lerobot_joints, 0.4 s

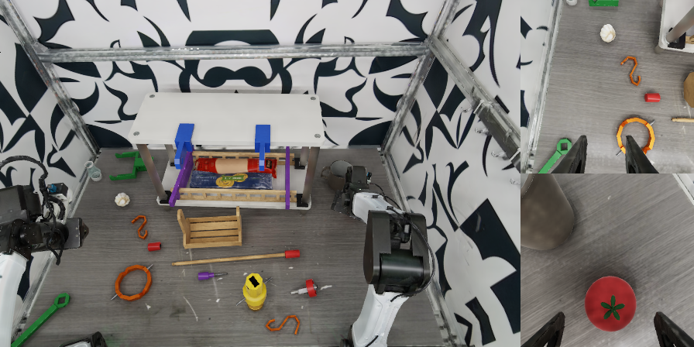R joints -6 108 66 -19 13 20, 434 -382 44, 45 -26 -85, -48 -88 1, 84. L joints 17 61 64 -60 7 11, 262 368 218, 54 6 -84, 11 -99 0, 36. Camera -110 -83 889, 63 0 -77, -1 -100 -1
{"right_j1.pos": -5.8, "right_j2.pos": 107.9, "right_j3.pos": 66.4, "right_j4.pos": -19.3, "right_j5.pos": 12.7, "right_j6.pos": 19.8, "right_grip.pos": 90, "left_j1.pos": 16.9, "left_j2.pos": 60.8, "left_j3.pos": 64.0, "left_j4.pos": -59.9, "left_j5.pos": 6.6, "left_j6.pos": 10.5, "left_grip.pos": 39}

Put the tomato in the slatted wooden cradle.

{"right_j1.pos": -6.9, "right_j2.pos": 110.6, "right_j3.pos": 67.2, "right_j4.pos": -16.7, "right_j5.pos": 11.2, "right_j6.pos": 18.6, "right_grip.pos": 91, "left_j1.pos": 17.0, "left_j2.pos": 60.7, "left_j3.pos": 64.8, "left_j4.pos": -58.8, "left_j5.pos": 7.6, "left_j6.pos": 11.1, "left_grip.pos": 39}
